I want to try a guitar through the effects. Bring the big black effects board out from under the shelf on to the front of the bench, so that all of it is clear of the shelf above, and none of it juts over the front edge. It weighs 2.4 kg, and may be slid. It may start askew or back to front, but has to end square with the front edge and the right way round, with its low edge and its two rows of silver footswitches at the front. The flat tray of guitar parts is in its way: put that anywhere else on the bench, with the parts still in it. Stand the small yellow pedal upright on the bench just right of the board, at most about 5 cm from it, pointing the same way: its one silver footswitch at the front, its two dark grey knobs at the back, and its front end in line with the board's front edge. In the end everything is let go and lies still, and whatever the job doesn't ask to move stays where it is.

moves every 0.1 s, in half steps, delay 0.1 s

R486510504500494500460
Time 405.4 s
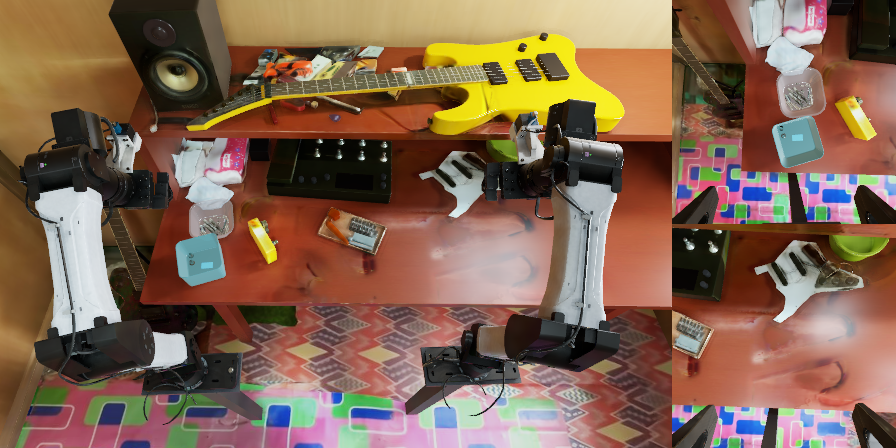C559 R585659372498587549600500504095 L408662366499589546600499504095

R475520509500490498460
R438550522501474496460
R412566534505462493473
R395576544509454493482
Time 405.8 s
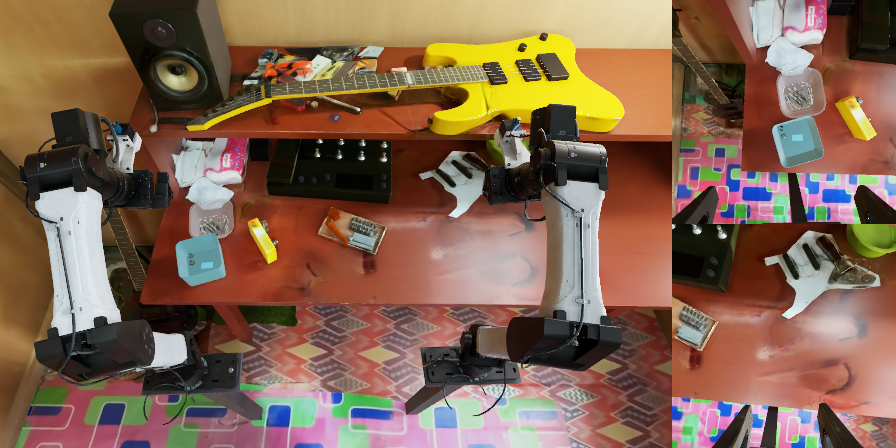C559 R578666373494589544599500513040 L408662366499589546600499504095

R394572554515454492495
R393570562519454493500
R391572565519452493500
R388576569517452494500
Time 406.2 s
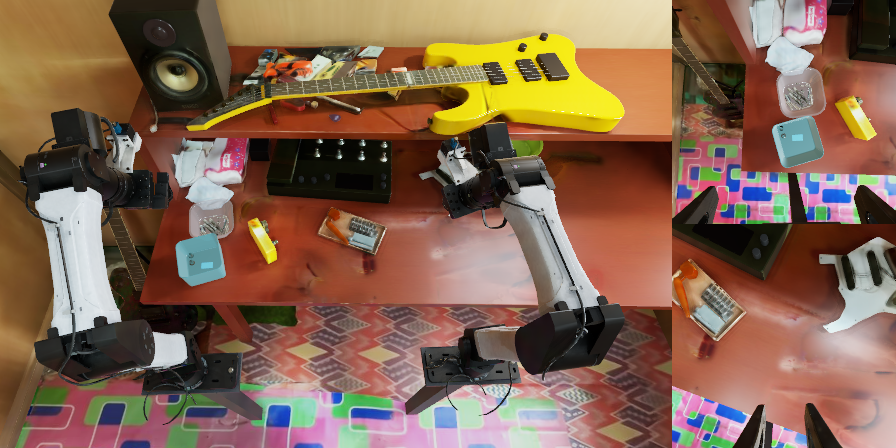C559 R560681377485590541592497540029 L408662366499589546600499504095

R386578569515452494500
R384580568516450496500
R384578566516450496500
R381580562514448498500
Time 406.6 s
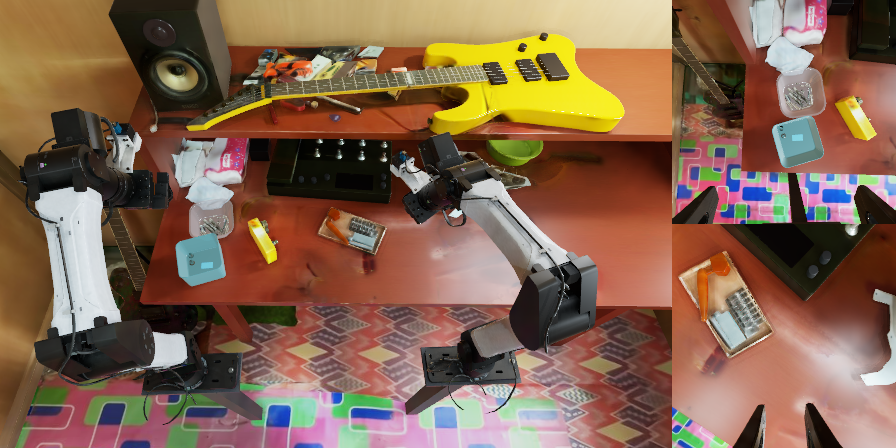C559 R542696384478590537578493562029 L408662366499589546600499504095

R377580560514446498500
R380576556512448500500
R382566554512450502500
R396542552515456506500
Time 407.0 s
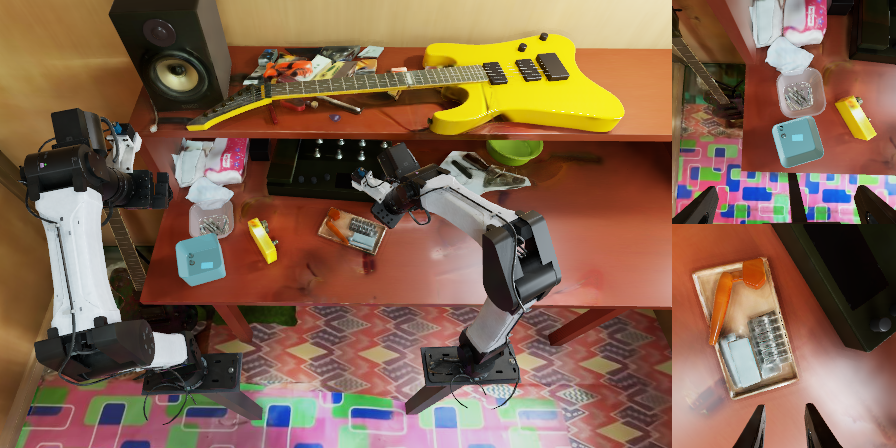C559 R525713390474592530559490581029 L408662366499589546600499504095

R407528548515462508500
R430514535511472507500
R447506527509478507500
R464498517507486507500
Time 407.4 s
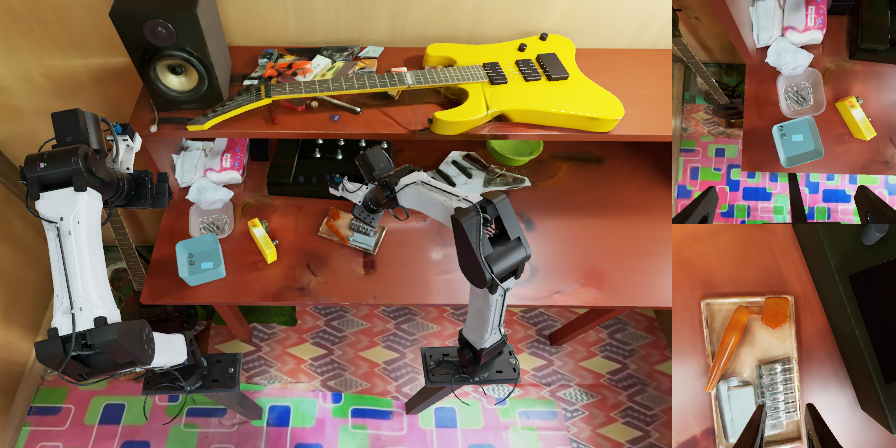C559 R514721395470591528544487589029 L408662366499589546600499504095

R475494511505490505500
R479494511503494506500
R479494509503494506500
R481496507501494506500
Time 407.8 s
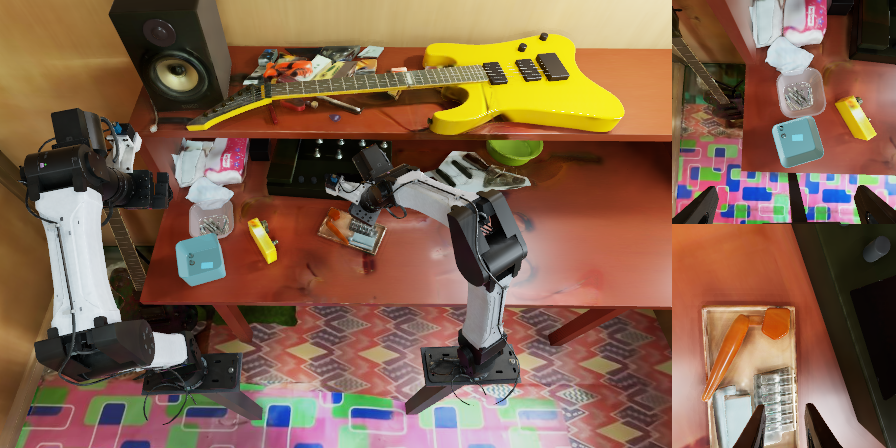C559 R513721396469590529541486590029 L408662366499589546600499504095

R481498507501496506500
R485498506501496506500
R488498504
R494498501
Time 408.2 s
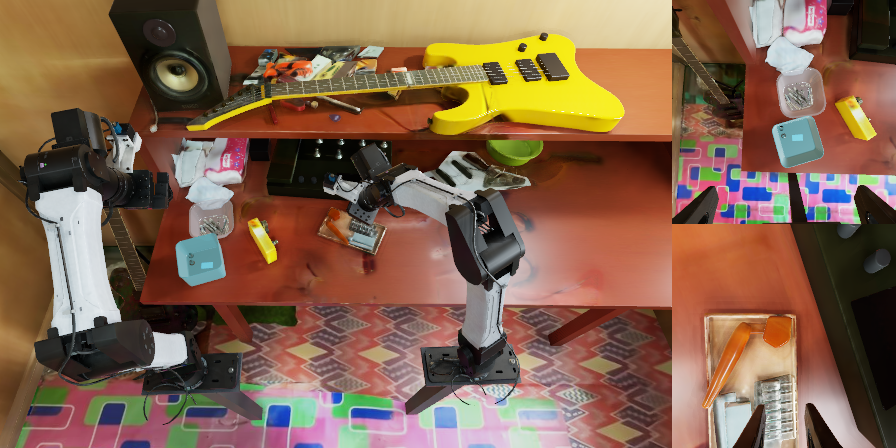C559 R511720397466590528540486591029 L408662366499589546600499504095

hold
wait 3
R499512506
R498522512
R493544525
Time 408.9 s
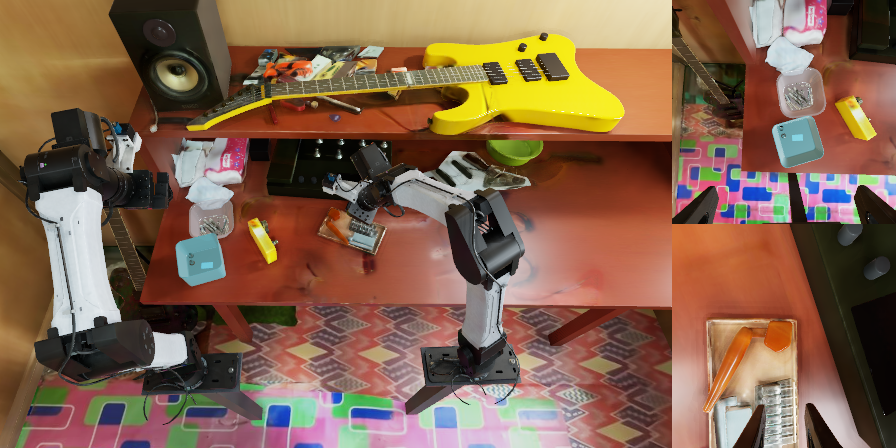C559 R510721397465589528540487591029 L408662366499589546600499504095

R492558531
R492562533
R492556531
R493540527
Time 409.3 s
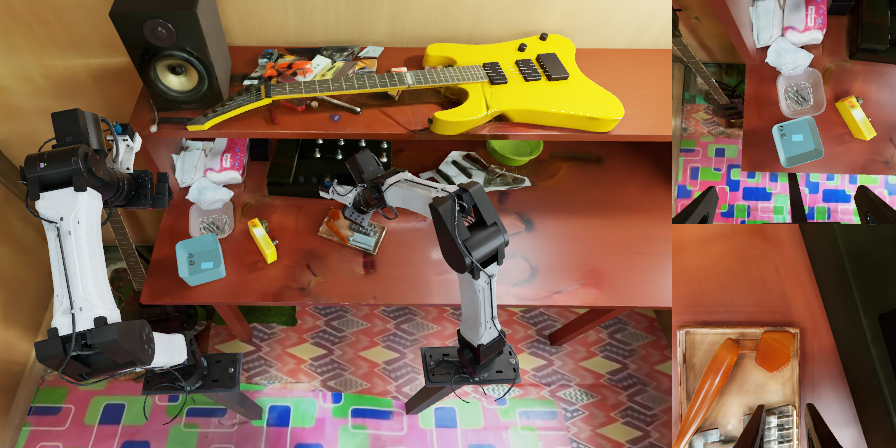C559 R508731400466590526539488591029 L408662366499589546600499504095

R495528527
R499516520
R502510516
R505510509
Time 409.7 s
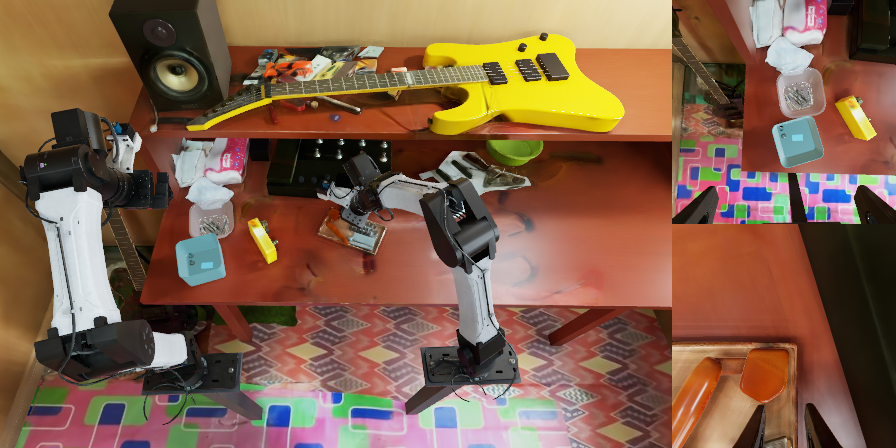C559 R506735403465589528538487591029 L408662366499589546600499504095

R509510507
R511510505
R510510503
R510512503
R510510503
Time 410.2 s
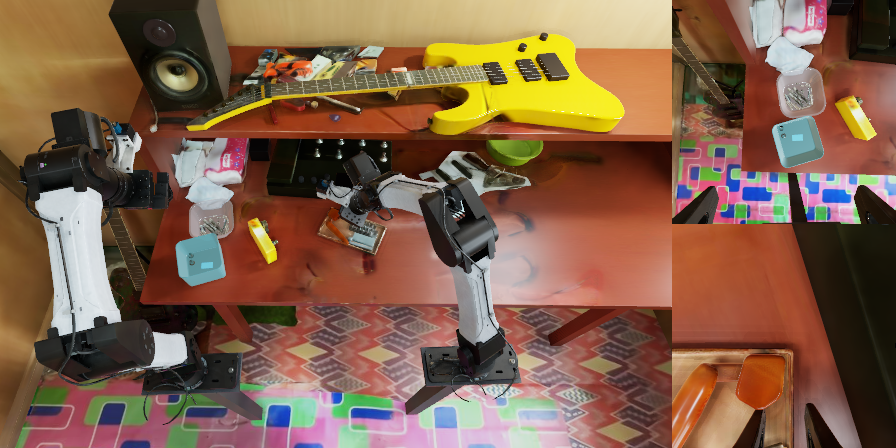C559 R506735404464589528538486591029 L408662366499589546600499504095

R510510503
R510510501
R510510501
R510510501
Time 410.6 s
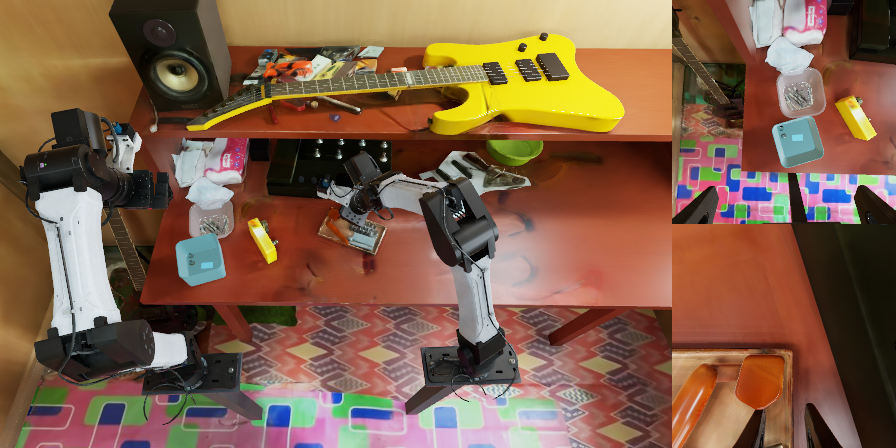C559 R506735404463589528538487591029 L408662366499589546600499504095

R508508499
R508508499
R508508499
R508508499
R508508499
R508508499
R508508499
R508508499
R508508499
R508508499
R508508499499500496472
R508508499499500496472
R506506499499500496490
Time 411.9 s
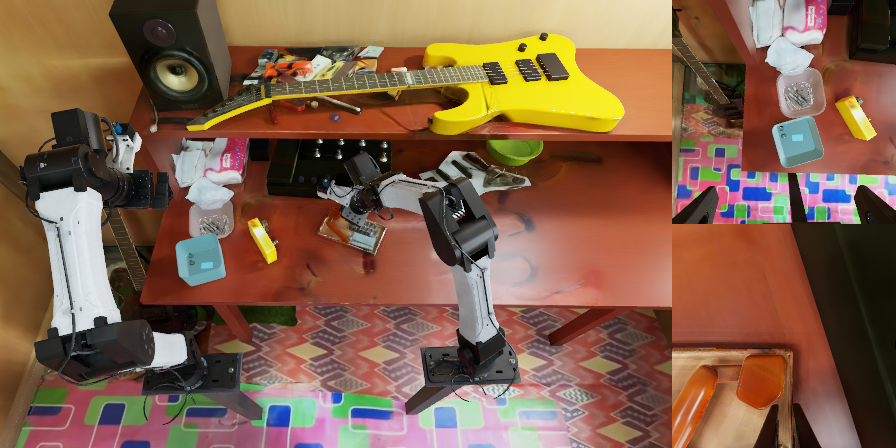C559 R506735405463589529539487591007 L408662366499589546600499504095

R501506490
R503506492
R503506492
R504500485496500499498
R506494481494500499498
R518476465488500502498
R528458450480502505498
R558448434479508507498
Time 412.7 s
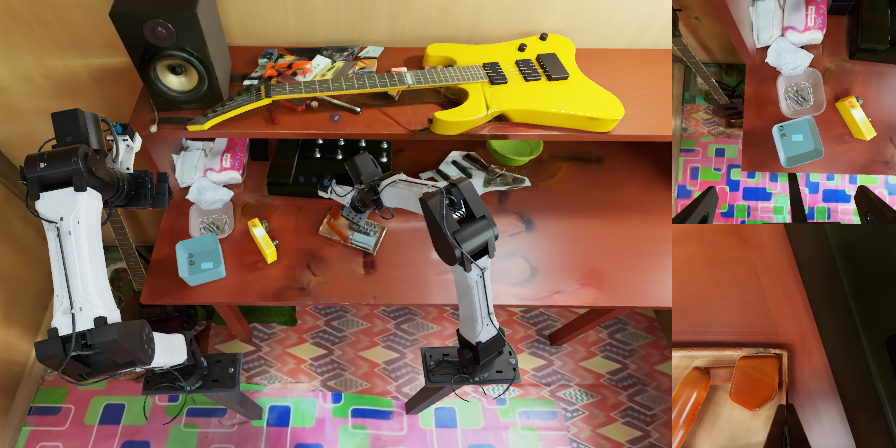C559 R507735405464589529539486591002 L408662366499589546600499504095

R579438423477514509498
R595430425483518510498
R597424439490522513499
R604426462498528516499
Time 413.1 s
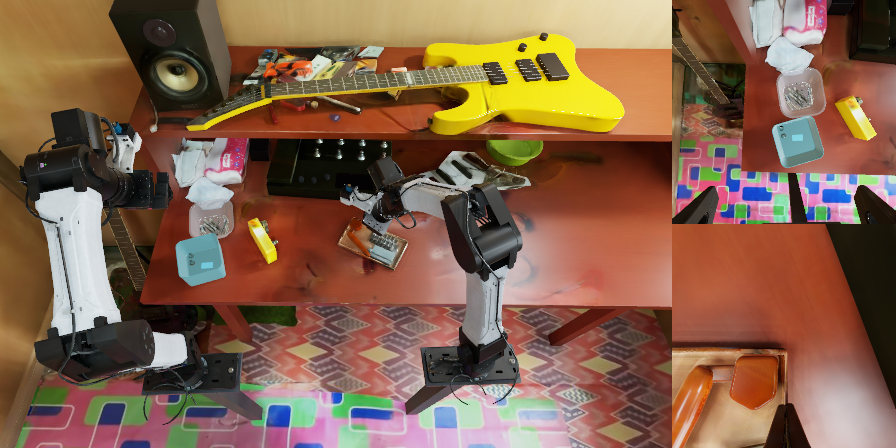C559 R524735394469593520548497587002 L408662366499589546600499504095

R608428480506532517499
R610430494513534519499
R607430502517532520499
R606432506518532518499
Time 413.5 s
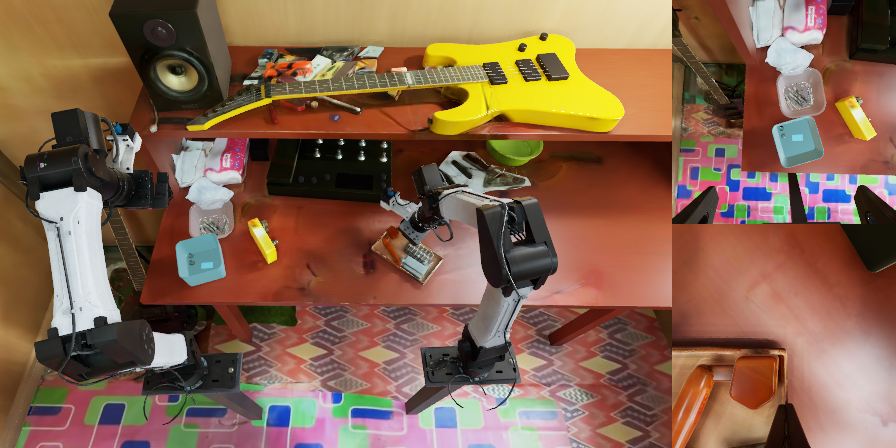C559 R549734387476595521566501575002 L408662366499589546600499504095

R606434508520530517499
R606436506522530517499
R608438506522528515499
R608440508522528515499
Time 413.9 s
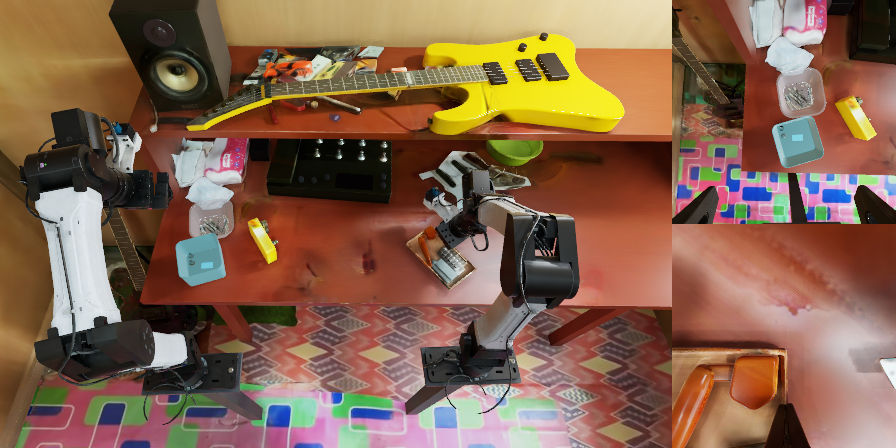C559 R574733385482595526582500557002 L408662366499589546600499504095

R608442512524528513499
R610442512524528511499
R613442513524528511499
R615444519523526509499
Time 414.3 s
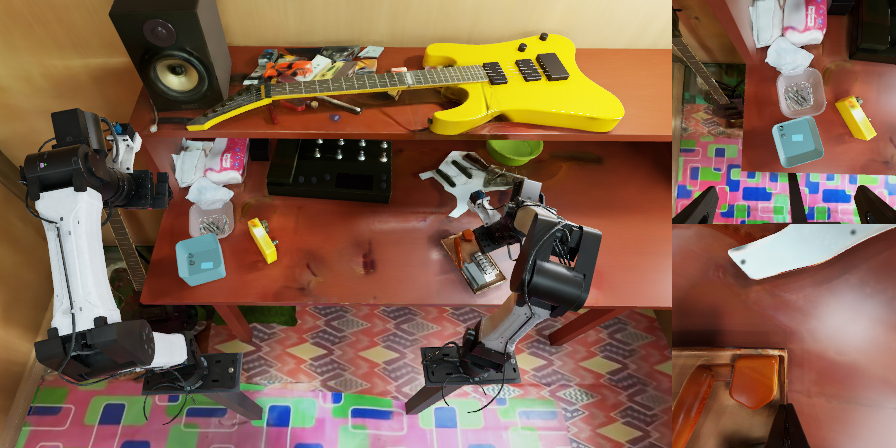C559 R597733380488594530593500537002 L408662366499589546600499504095

R620446527525526507499
R583474535525516505499
R547498538525508505499
R510504543525498505499
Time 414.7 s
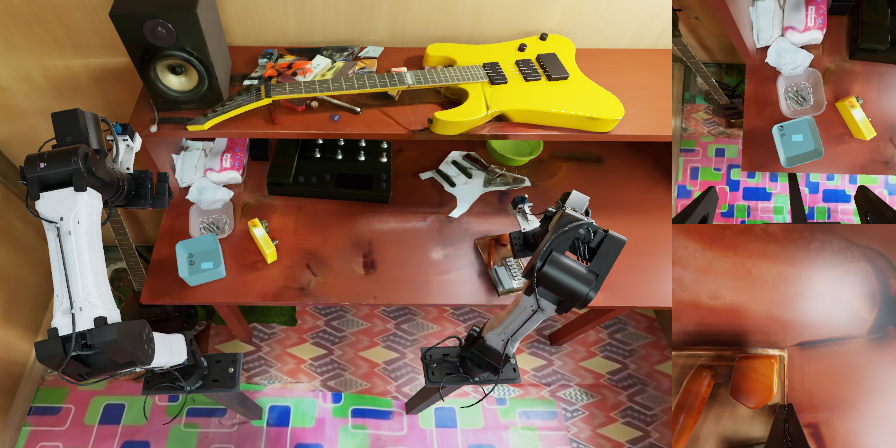C559 R618735377493594532598501519002 L408662366499589546600499504095

R498500547525496503499
R496502545524496501499
R496504545524496501499
R498504545524496501499
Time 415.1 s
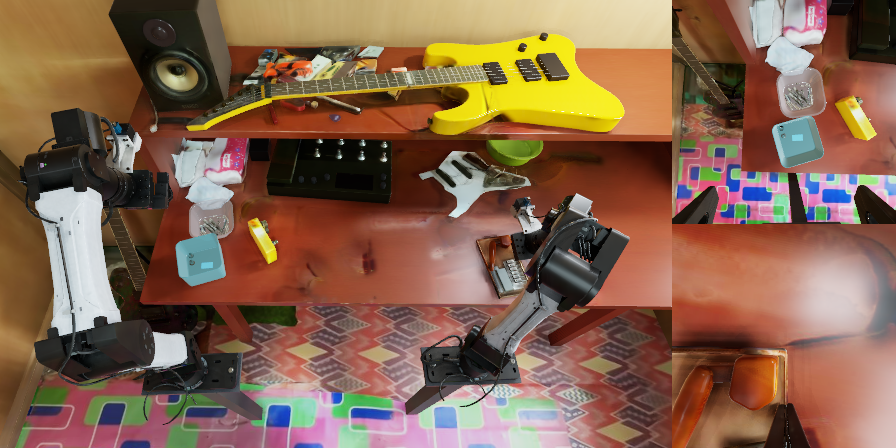C559 R618736377492594533598502518002 L408662366499589546600499504095

R498504545522496501499
R498504545522496501499
R498504545520496499499
R498504545520496499499
R498504545520496499499
R498504545520496499499
R498504545520496499499
R498504545520496499499
R498504545520496499499
R498504545520496499499
R498504545520496499499
R498504545520496499499
R500500500500500500499
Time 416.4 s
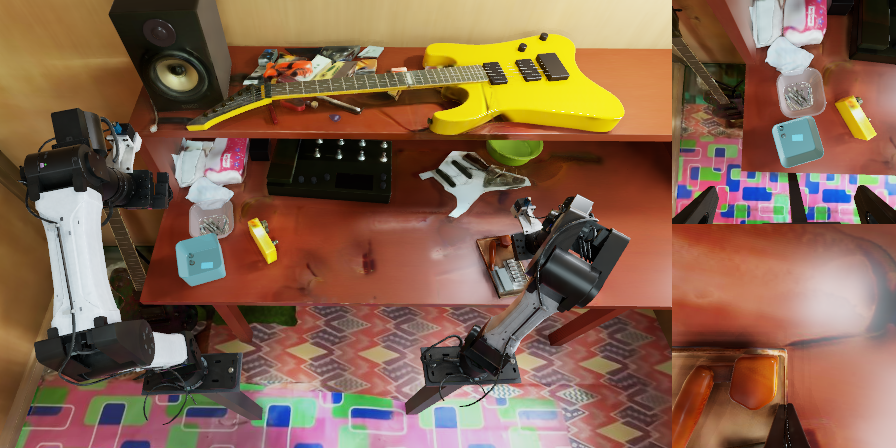C559 R618736377491594534598502518002 L408662366499589546600499504095

hold
R498490502
R495490505
R495490505502498502529
R495490505502498502529
R493488505502498502520
R482488504503498506500
R480488505503498506500
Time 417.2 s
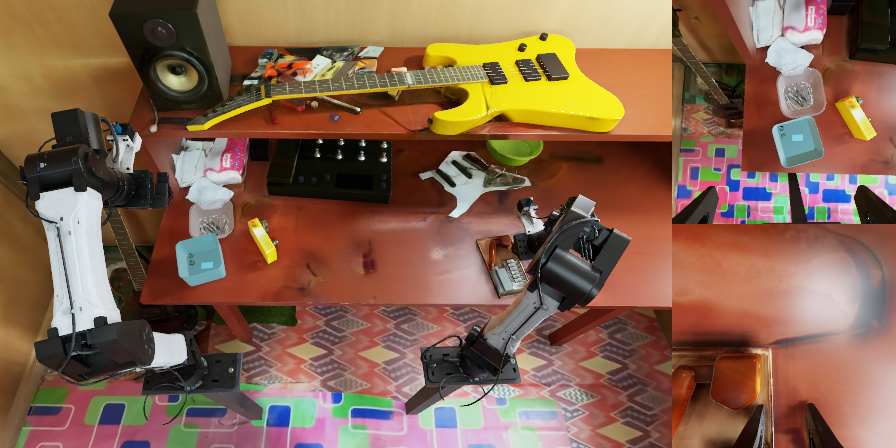C559 R621736377495594534598499517030 L408662366499589546600499504095

R482488504503498506500
R482480502503498506500
R484472502501498506500
R486442504503498506500
R495412509506498503500
R477386521516490502540
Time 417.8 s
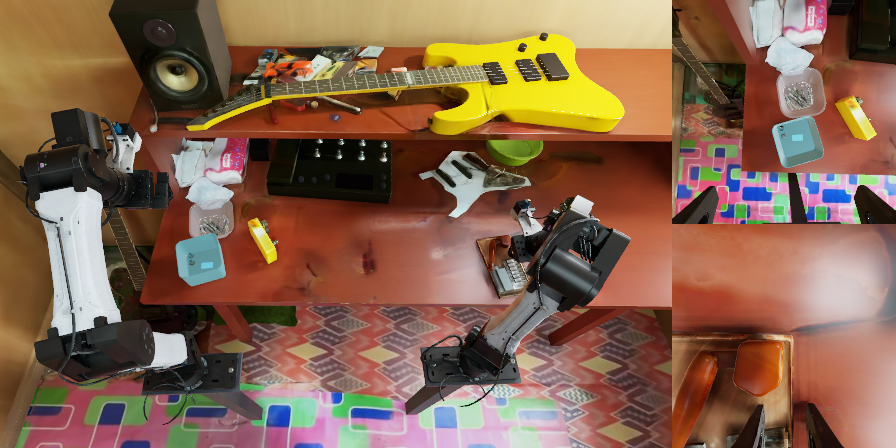C559 R617735374490595528598505518030 L408662366499589546600499504095

R458374532527480503540
R405402533534464514540
R369434531539450521526
R345458530542442527516
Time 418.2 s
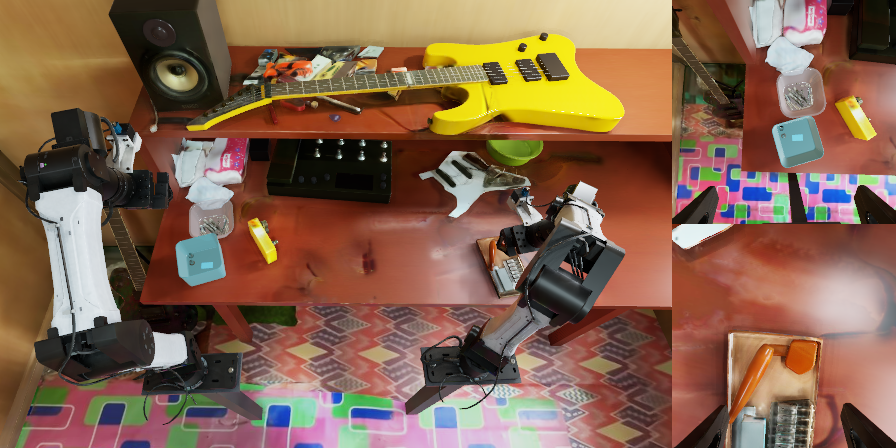C559 R609722375483593532595508529085 L408662366499589546600499504095

R336468527542440531500
R341462535548440530500
R344456543555440531500
R345452547556440531500
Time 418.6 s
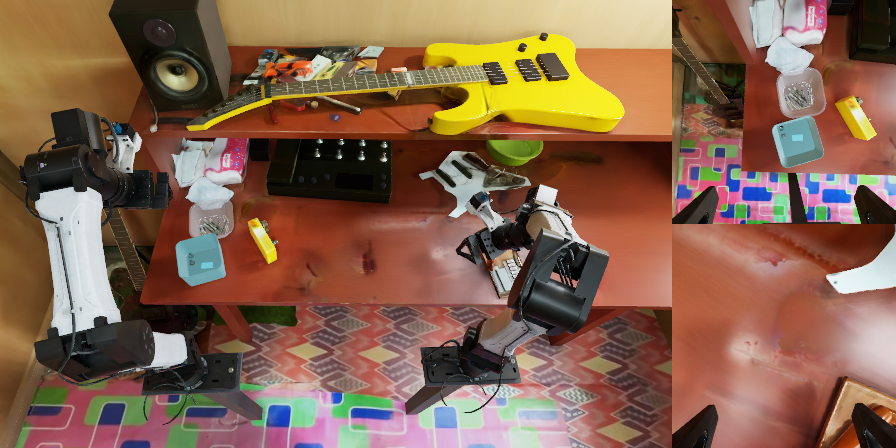C559 R582723374458585531580519557094 L408662366499589546600499504095

R343452547557442533500
R341450547557442535500
R341452547558442539500
R341454547554442539500
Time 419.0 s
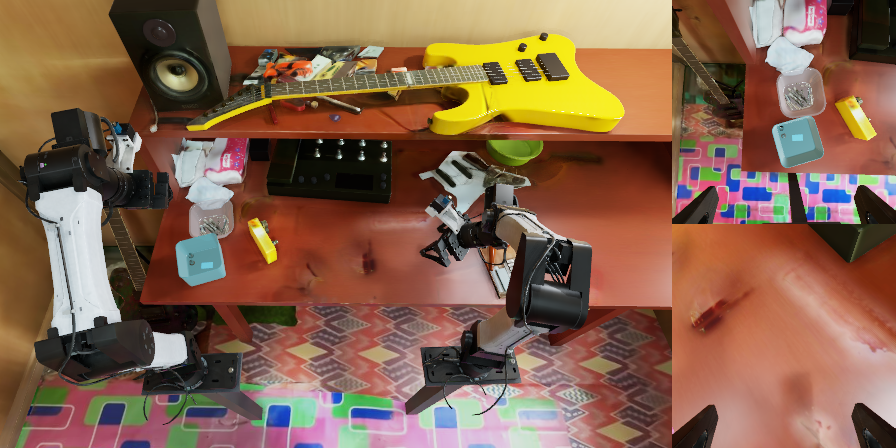C559 R556721375436572526554518582094 L408662366499589546600499504095

R340460543552444540500
R342460543547446538500
R345458547543450537500
R350458554536454532500
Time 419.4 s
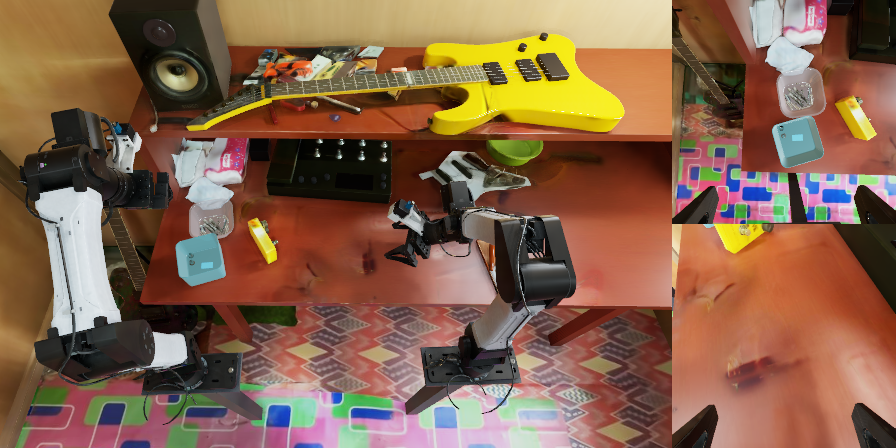C559 R531723376420559511524513596094 L408662366499589546600499504095

R351456560534458528500
R354462555527460525500
R357468549521462521500
R360476542516462518500
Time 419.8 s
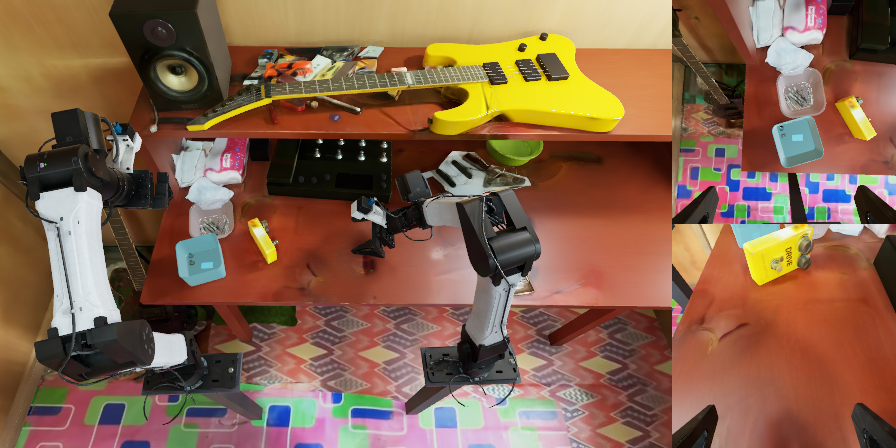C559 R508724381415553496499507600094 L408662366499589546600499504095

R362480536514462516500
R370482527510462515500
R380484522508464513500
R401482515506470513500
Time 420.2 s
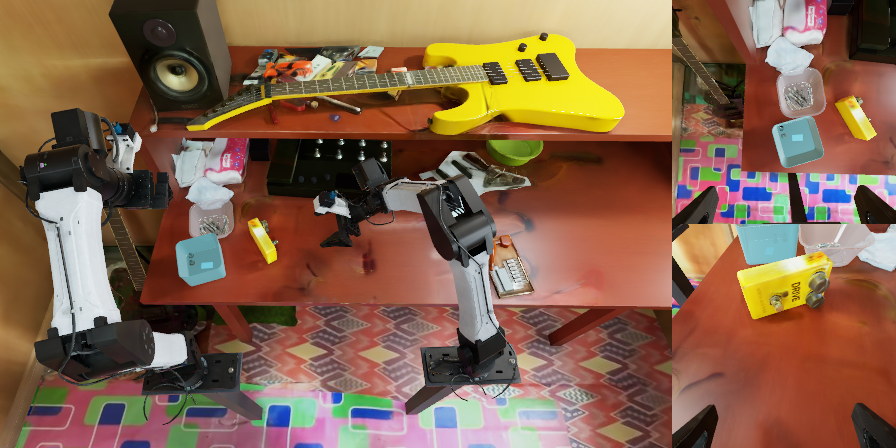C559 R487726386417552481480503598094 L408662366499589546600499504095

R419482511504474514500
R444480507502480512500
R459478507504484512500
R474474505504490512500
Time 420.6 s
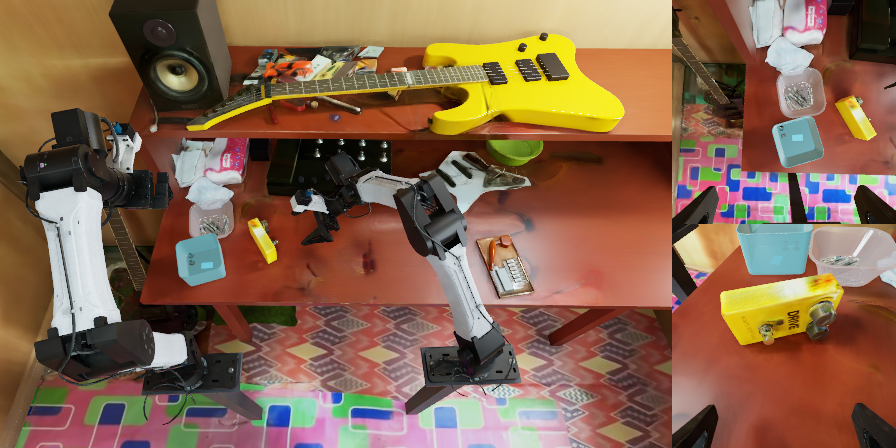C559 R475728387419551471468503595094 L408662366499589546600499504095

R482470504504494514500
R485470508504494516500
R485470510506496515500
R483470510506496515500
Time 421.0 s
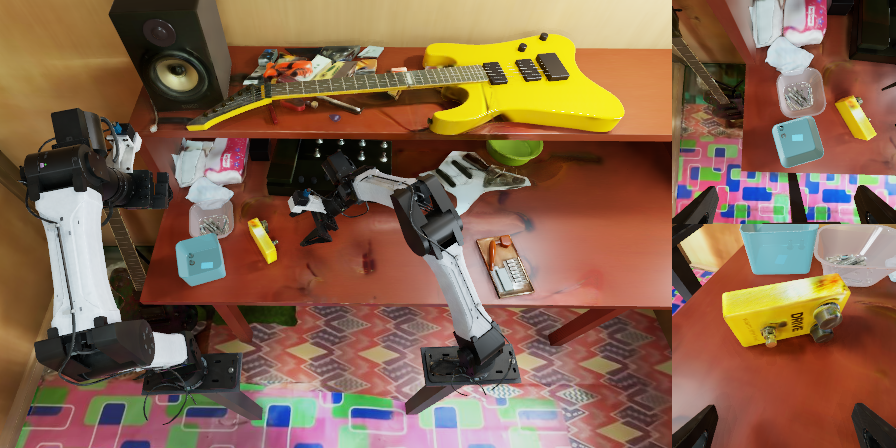C559 R474729386420552468466505594094 L408662366499589546600499504095

R483470512506496515500
R483472512508496513500
R487478512508498511500
R495490507505500507500
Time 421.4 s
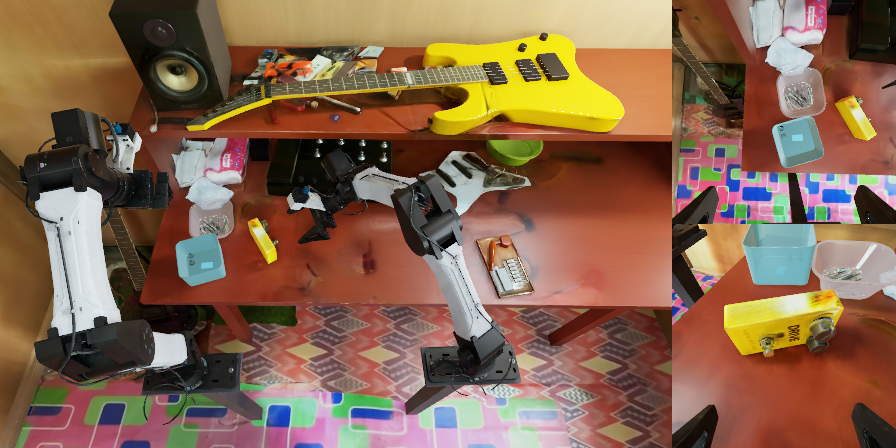C559 R473725387419549468465502593094 L408662366499589546600499504095

hold
hold
R504504497
R505506495
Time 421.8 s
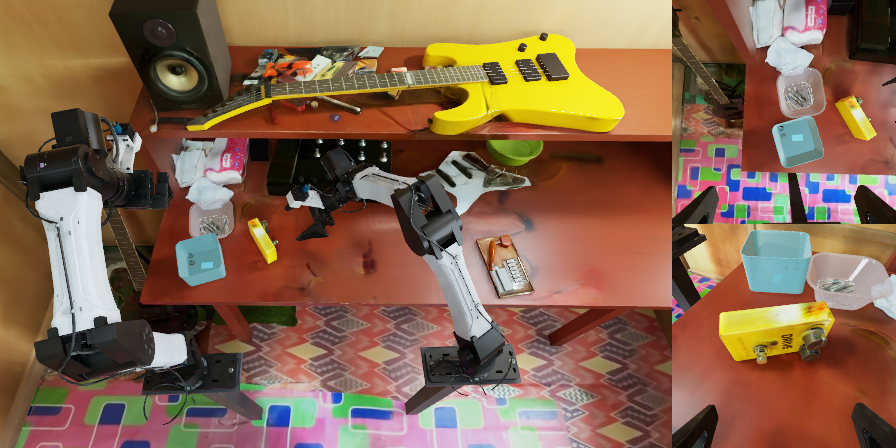C559 R472724388417547469464498593094 L408662366499589546600499504095

R504504497
hold
R500496502
R500496500
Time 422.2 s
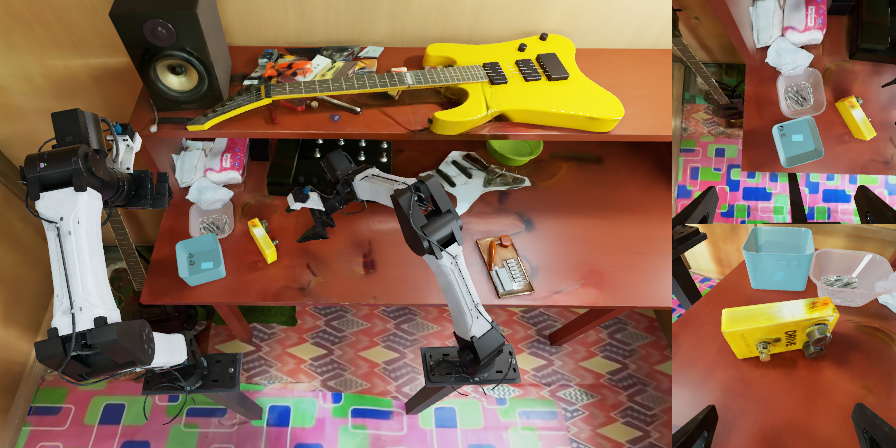C559 R472725388417547468464500593094 L408662366499589546600499504095

R500496500
R500496502
R488502502500496498500
R476506499500492498500
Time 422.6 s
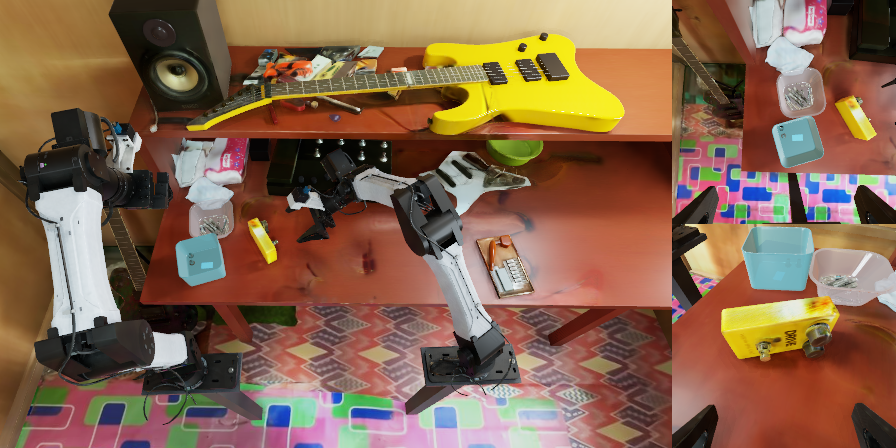C559 R472725388418547468464500593094 L408662366499589546600499504095

R454518500500484498500
R436536490499476496500
R437548478495474495500
R447546465493476493500
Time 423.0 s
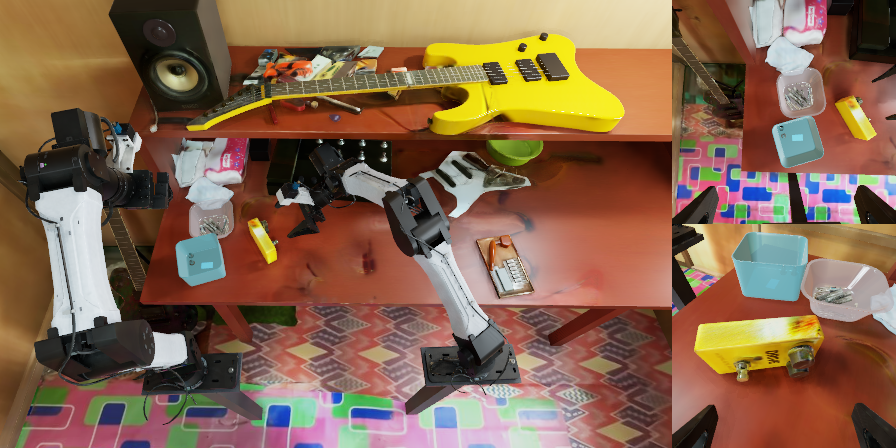C559 R464725390419547465458496591094 L408662366499589546600499504095

R467534462491482493500
R478520469491486495500
R487514478494490497500
R492514485494492499500
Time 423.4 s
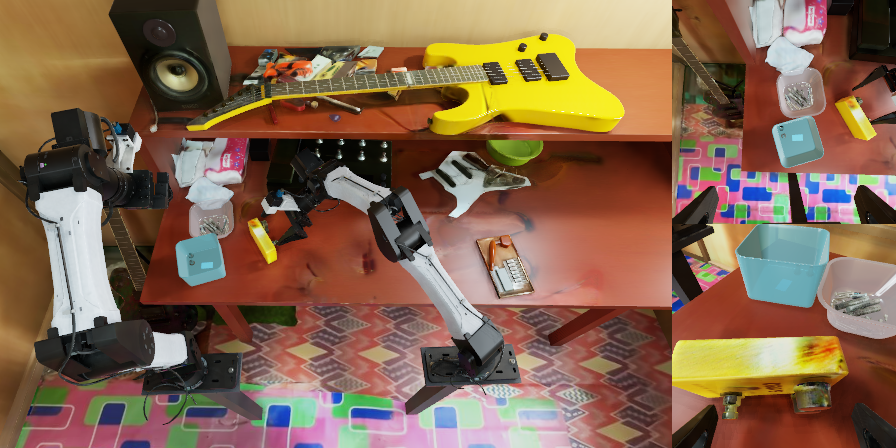C559 R457729387424548457451498587094 L408662366499589546600499504095

R498516486494494497500
R500516486494496499500
R500516486496496499500
R500514488496496499500
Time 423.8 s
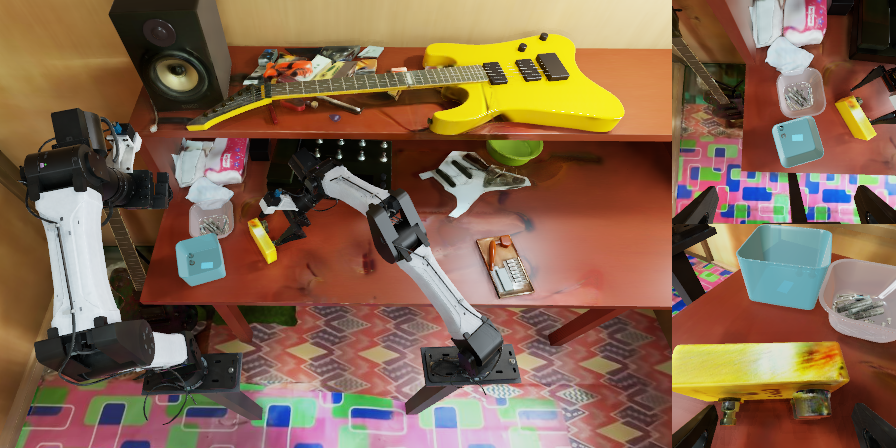C559 R456729386424548456449500586094 L408662366499589546600499504095

R498512488
R499512490
R499510494
R500504498
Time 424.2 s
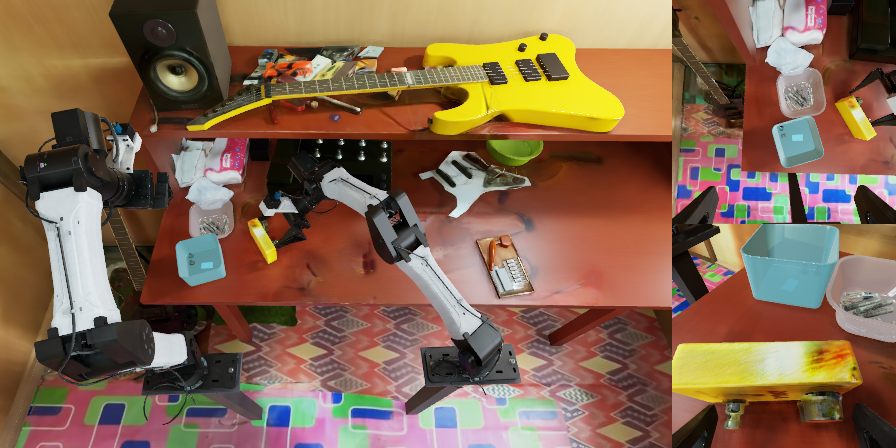C559 R456731385425548454448501586094 L408662366499589546600499504095

hold
R498496502
R498496502
hold
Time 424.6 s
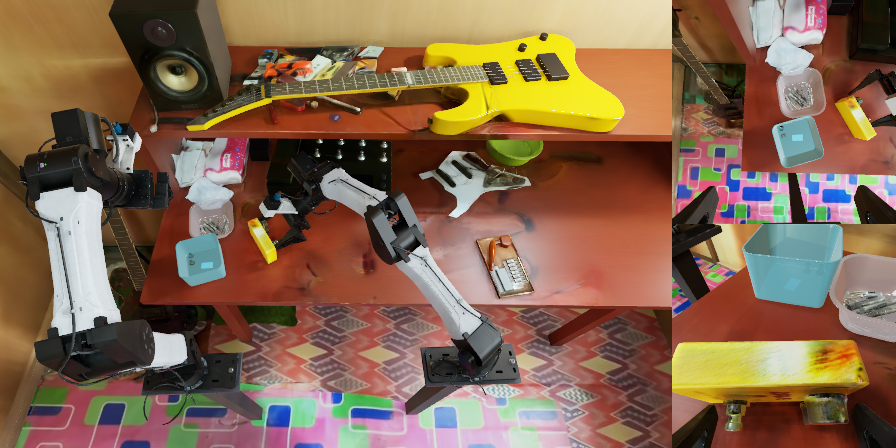C559 R456731384426548454448501585094 L408662366499589546600499504095

hold
hold
hold
R500502500500500500460
R500502500500500500460
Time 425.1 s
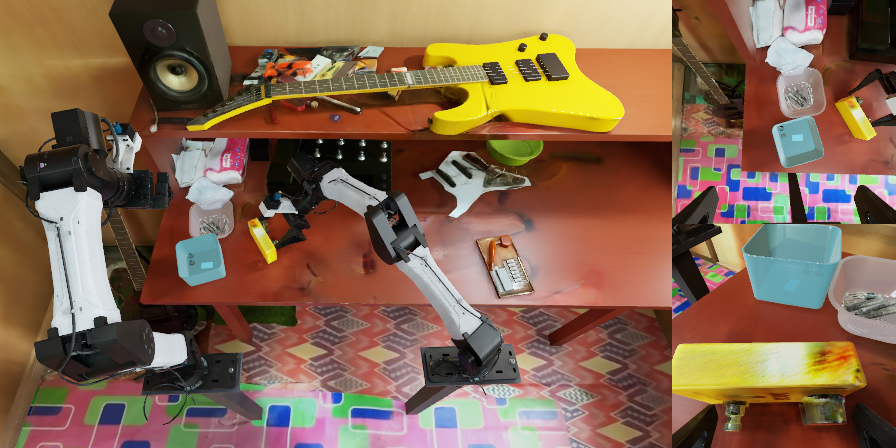C559 R456731384425548454448501585085 L408662366499589546600499504095

R500502502500500500460
R500502502500500500460
R500502502500500500460
R500502502500500500460
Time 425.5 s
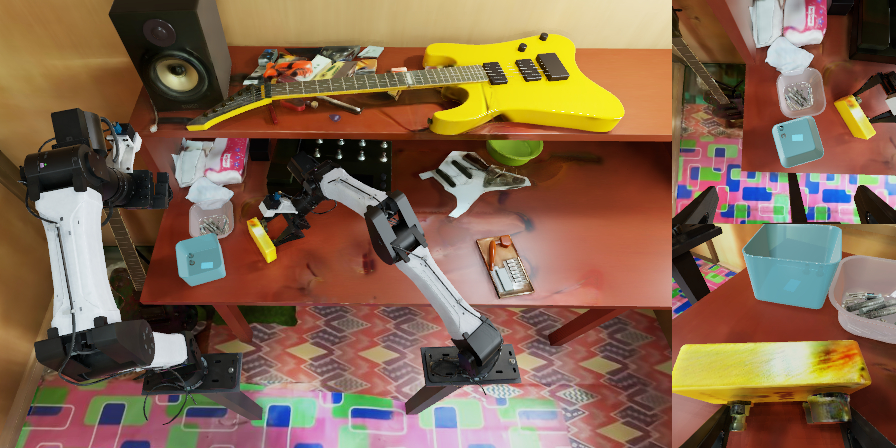C559 R456731384425548454448501585075 L408662366499589546600499504095

R502494500
R506488497
R522470483501502496490
R538452469503502494490
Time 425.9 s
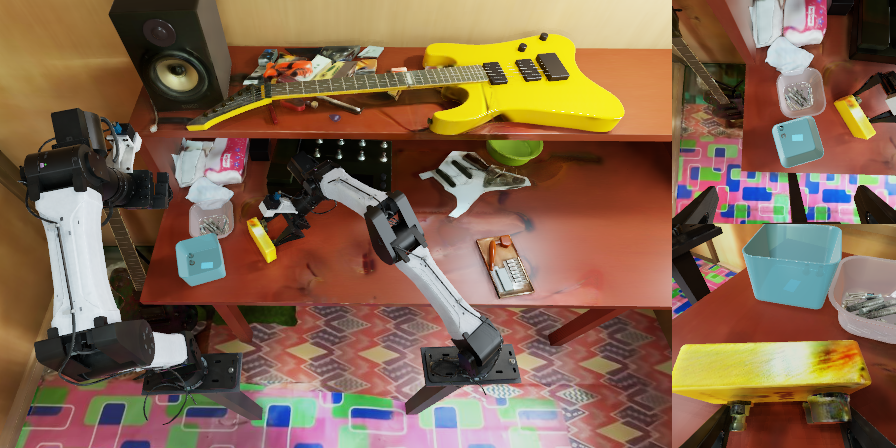C559 R456731384425547453448501585075 L408662366499589546600499504095

R561438458506504485490
R573426456510506481490
R592424464518512467490 L511512507502500500488
R607422472525514456490 L520522514506502499488
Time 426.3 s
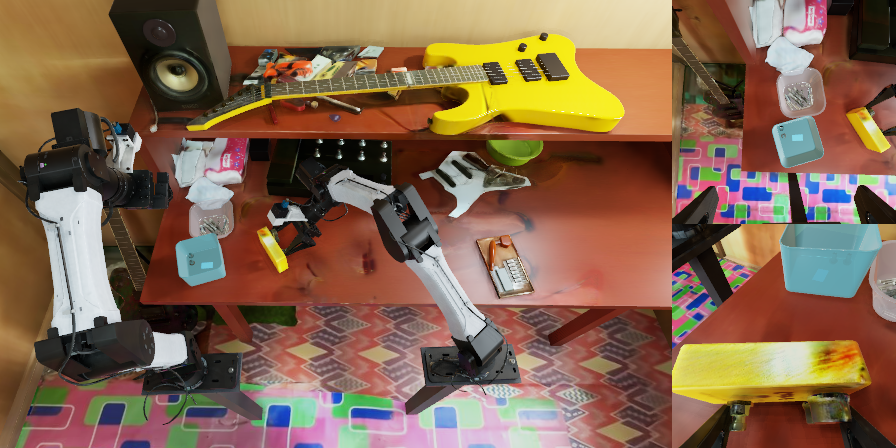C559 R465729376430554453449508585075 L408662366499589546600499504092

R621428488529518446490 L548554530514502500493
R631434501531520442490 L568570544524502501500
R640446506530522436490 L580578558533502502500
R645456501529522430490 L576572575540498501500
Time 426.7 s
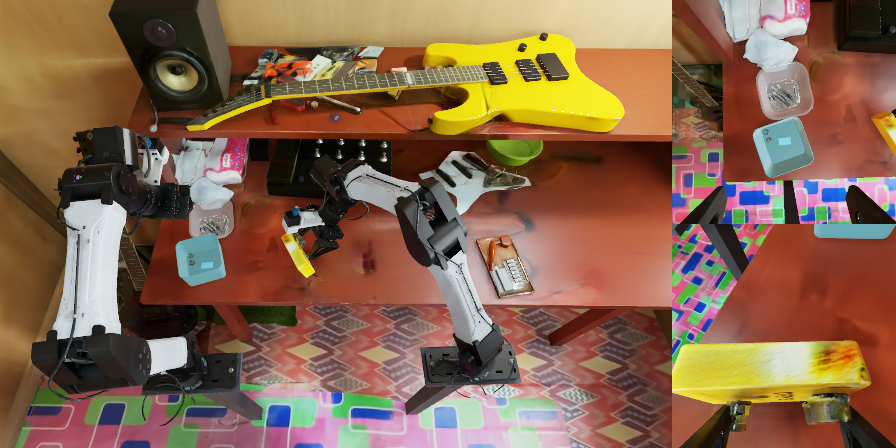C559 R483724372447577464457512590075 L418675367503589546600498497083

R651462494527522426490 L572568587546494500500
R654464490526522424490 L573566593548494498500
R658462491528524424490 L575560595550494495500
R660460491530524423490 L577554597552494495500
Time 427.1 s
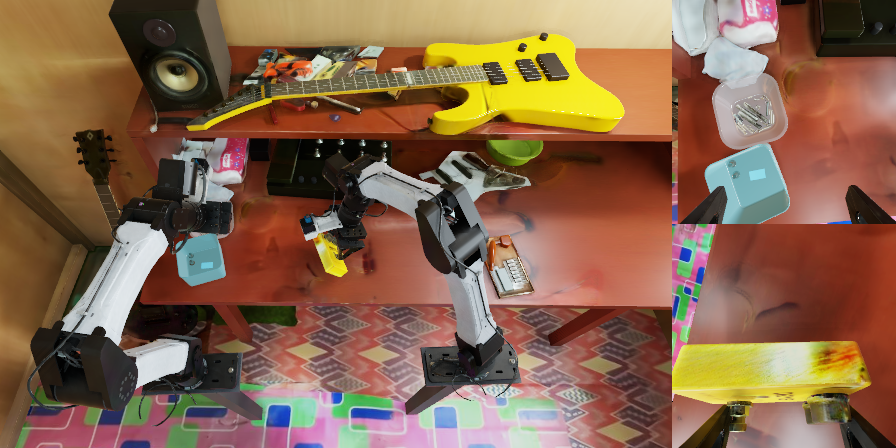C559 R502723371475594477470515594075 L433694374505583556600499492083

R662460493530524421490 L578556603550494495500
R664460493532524421490 L579558607546492494500
R668458492532524419490 L572548622544492494500
R672456490532522417490 L568536634539492493500
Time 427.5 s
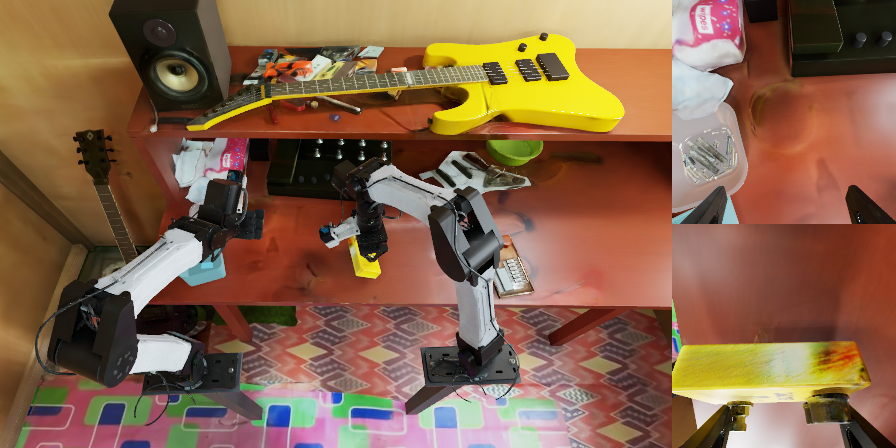C559 R523723370509599489485513598075 L446710385507575566599501488083

R670458492529518426490 L555518642535492491500
R669462494526516436490 L549500645529492492500
R659466499522510453490 L542478634529492492500
R646470503520504467490 L535476614523494493500
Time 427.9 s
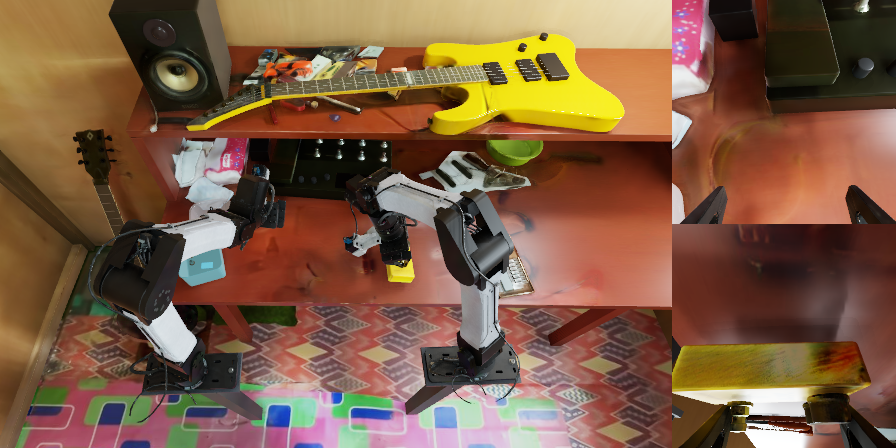C559 R543724367538592493498508600075 L455721403507570571599501489083

R612484510517498480490 L520484576518494496500
R586498511516494486490 L511492553510496497500
R556508513513492488490 L504492532508496499500
R538512511513490488490 L501490522508496499500
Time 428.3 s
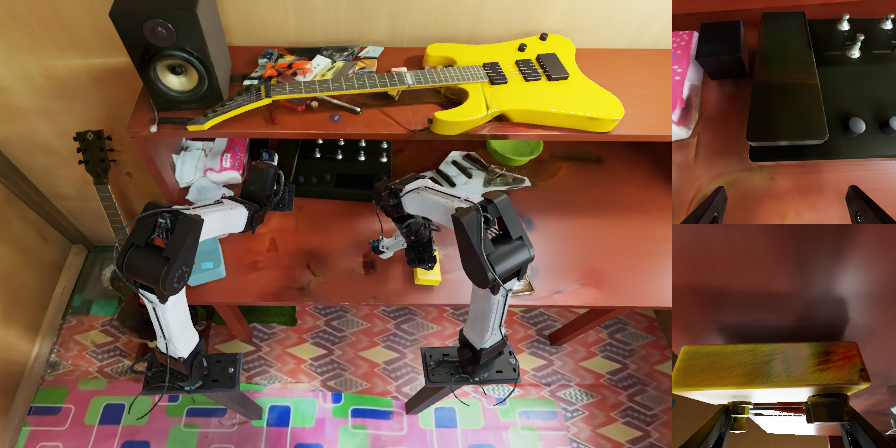C559 R558727367544590494503505600075 L459721413508565575599500490083

R526506511511492489490 L500488516506496499500
R521510505509494491490 L500490514506496499500
R518508502505496493490 L500492514506496499500
R516510498503496496490 L498492514506496499500
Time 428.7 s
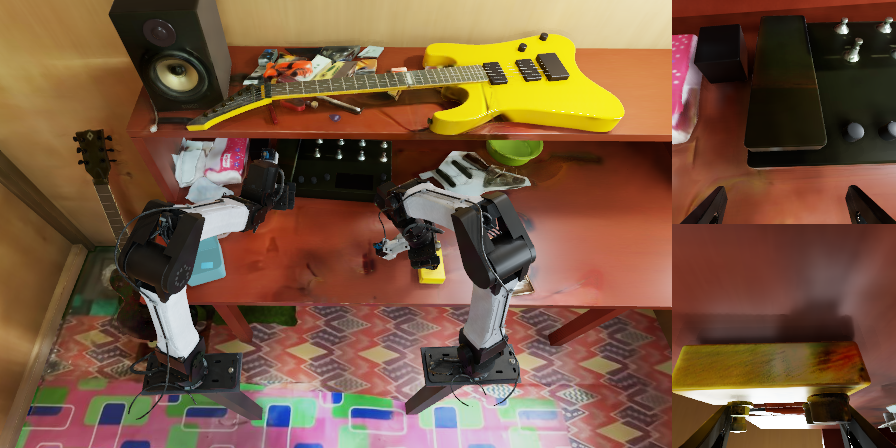C559 R561728369547588499501501600075 L460720414508565576599500490083

R514508496 L498492514
R513508494 L499494510
R513508492 L499496506
R511508492
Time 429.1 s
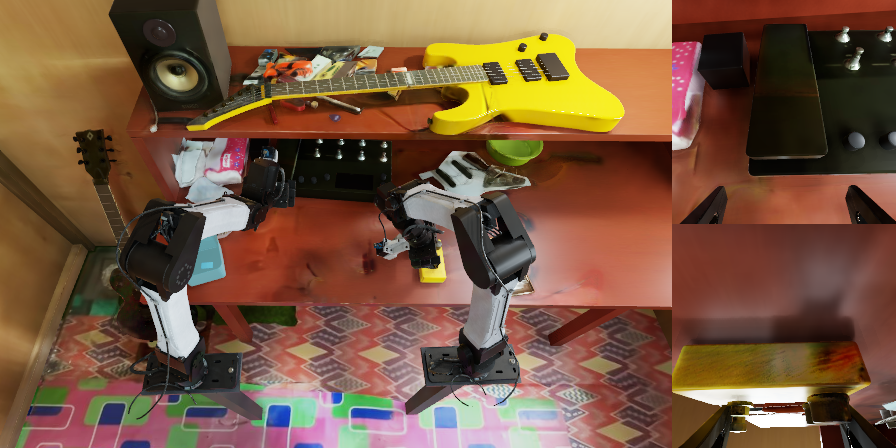C559 R561729369548588501500499600075 L460719416507563577600500491083

R511508492
R509506491
R509506491
R509506491
R509506491
R509506491
R509506491
R509506491
R509506491
R507504493
R505500495
R505500495498500498516
